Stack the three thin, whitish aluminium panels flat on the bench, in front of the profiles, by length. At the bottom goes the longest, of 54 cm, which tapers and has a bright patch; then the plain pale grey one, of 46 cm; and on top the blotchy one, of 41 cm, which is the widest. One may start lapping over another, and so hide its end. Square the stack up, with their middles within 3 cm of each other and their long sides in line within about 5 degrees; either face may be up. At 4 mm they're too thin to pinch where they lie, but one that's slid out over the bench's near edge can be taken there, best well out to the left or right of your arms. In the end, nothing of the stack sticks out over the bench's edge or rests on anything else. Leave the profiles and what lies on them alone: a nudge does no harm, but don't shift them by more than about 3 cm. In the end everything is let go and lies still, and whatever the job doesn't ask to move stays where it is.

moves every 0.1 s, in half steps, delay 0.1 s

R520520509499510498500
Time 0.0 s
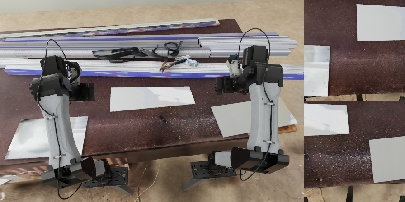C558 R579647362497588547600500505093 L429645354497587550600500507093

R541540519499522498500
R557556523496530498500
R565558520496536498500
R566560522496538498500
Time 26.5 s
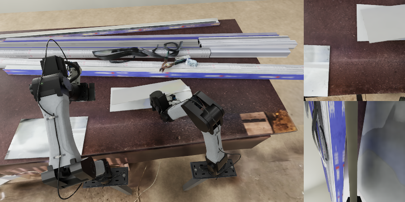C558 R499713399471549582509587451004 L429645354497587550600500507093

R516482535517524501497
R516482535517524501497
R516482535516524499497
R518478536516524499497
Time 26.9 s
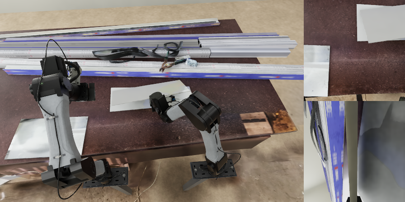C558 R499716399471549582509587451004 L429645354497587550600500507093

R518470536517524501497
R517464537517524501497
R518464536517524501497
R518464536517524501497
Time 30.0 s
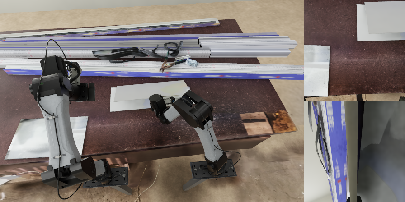C558 R501719404480542588503591458019 L429645354497587550600500507093

R502506496497500499540
R503510493497500499534
R503508493497500499524
R503510493497500499508
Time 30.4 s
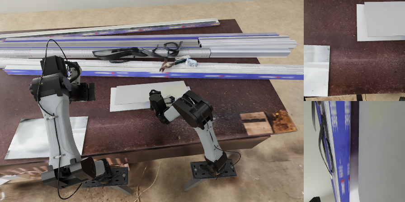C558 R501719405480541589503591458076 L429645354497587550600500507093

R503510493
R503510493
R503508493
R505520492491498494500
R503530491485498491500
R502530492483498492500
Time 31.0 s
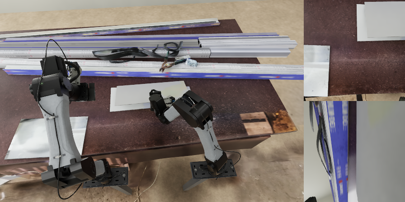C558 R502722403482546587506589454076 L429645354497587550600500507093

R494520499485498495500
R487512506486496497500
R487508509487496499500
R487510509487496499500
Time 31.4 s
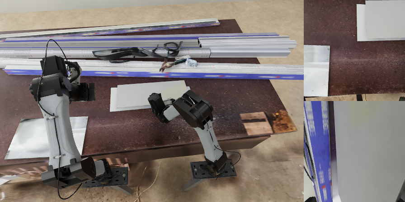C558 R502727402484556581511583445076 L429645354497587550600500507093

R488514508486496497500
R488516510486496497500
R491522508486496497500
R493516493491498501500
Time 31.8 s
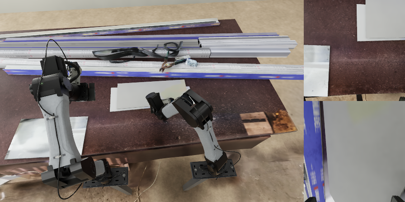C558 R501729402485562577514579440076 L429645354497587550600500507093

R495508477
R503510460
R509514444493498497500
R511506429483496492500
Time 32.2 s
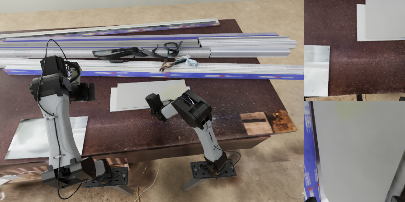C558 R502733397485565574515576436076 L429645354497587550600500507093

R512490423475494490500
R507488441480496494500
R500452460479494497500
R500420467472494494500
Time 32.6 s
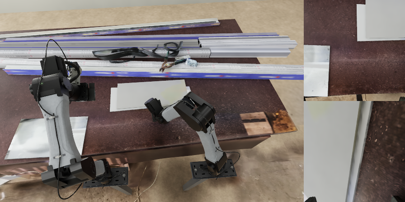C558 R506734386492577563523563426076 L429645354497587550600500507093

R488376484474494500500
R465344508483494511500
R457336525492494517500
R455340534496494519500
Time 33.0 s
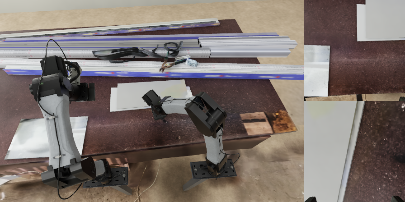C558 R504716382495587550529549418076 L429645354497587550600500507093

R467386531499496517500
R484430522503498515500
R498468508501500509500
R502480503
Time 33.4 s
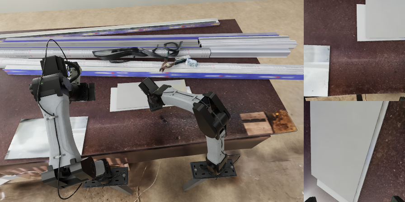C558 R500704385490586550527550418076 L429645354497587550600500507093

R503480505
R503480505
R502478506
R499480506
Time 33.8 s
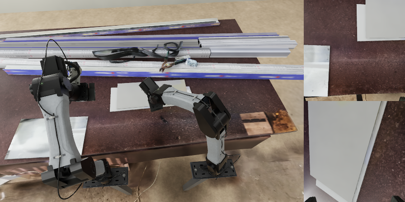C558 R501704385489587549526550417076 L429645354497587550600500507093

R498484504
R498492501
hold
hold
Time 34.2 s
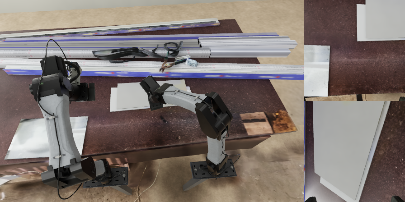C558 R500702385488586550525551418076 L429645354497587550600500507093

hold
R523486495500490493500 L479520504498490501500
R547472489501482487500 L458542508496478500500
R562462486504474483500 L441560507493470500500
R571466478503468479500 L431564504492464498500
R573482472500464474500 L429566505490462499500
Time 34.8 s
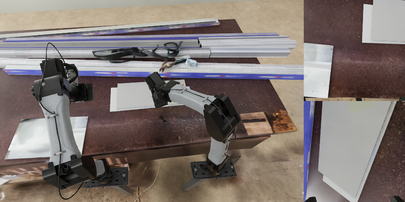C558 R508693385487585551533553422076 L421652356491587548598500518093

R567492471497464473500 L437564505490464499500
R567492471497464473500 L434568504490462499500
R567488471499462472500 L431570504490460499500
R564490473497464473500 L435564502490462499500
